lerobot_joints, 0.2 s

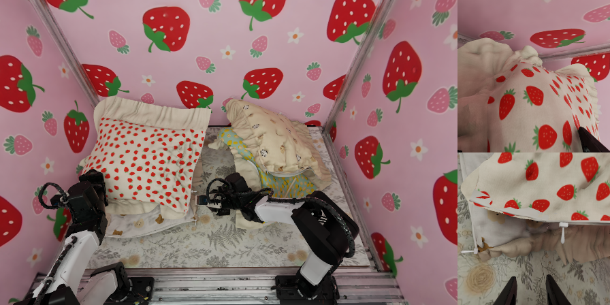R joints 43 96 44 15 -20 -48, 278 31 96, 32 77 -56, 89 -4 46, 30. L joints 16 55 24 11 -12 -77, 307 430 187, 83 46 -33, 41 -9 91, 88. Camera -123 -48 876, 63 0 -78, -1 -100 0
{"right_j1.pos": 43.3, "right_j2.pos": 95.9, "right_j3.pos": 44.2, "right_j4.pos": 15.2, "right_j5.pos": -20.4, "right_j6.pos": -48.5, "right_grip.pos": 32, "left_j1.pos": 16.2, "left_j2.pos": 54.7, "left_j3.pos": 23.7, "left_j4.pos": 11.1, "left_j5.pos": -12.3, "left_j6.pos": -77.5, "left_grip.pos": 93}

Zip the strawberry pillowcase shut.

{"right_j1.pos": 42.5, "right_j2.pos": 94.9, "right_j3.pos": 44.9, "right_j4.pos": 19.0, "right_j5.pos": -19.8, "right_j6.pos": -46.9, "right_grip.pos": 32, "left_j1.pos": 16.5, "left_j2.pos": 54.6, "left_j3.pos": 23.9, "left_j4.pos": 10.3, "left_j5.pos": -13.2, "left_j6.pos": -77.0, "left_grip.pos": 51}
